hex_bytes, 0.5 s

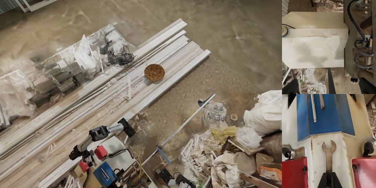R -444 1433 -16, 35 82 -46, -81 2 -58, 10. L 79 1158 -384, -37 89 -28, -66 -3 75, 94. Camera 1524, 0 91 42, 100 0 0

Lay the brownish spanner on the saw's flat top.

7B480A872802801801FFF800800800800800800000
